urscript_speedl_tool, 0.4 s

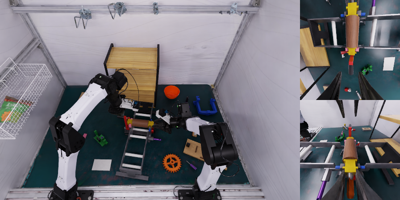R 28 760 480, -93 36 12, 14 1 99, 25. L -146 675 502, 19 98 9, -16 12 -98, 39. Camera 873, 0 75 66, 100 0 0

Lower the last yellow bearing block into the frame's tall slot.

speedl(in_tool([-0.002, 0.000, 0.001, 0.00, 0.00, 0.00]), a=5) # right
rq_move(255) # right
speedl(in_tool([0.000, 0.000, 0.000, 0.00, 0.00, 0.00]), a=5) # left
rq_move(145) # left
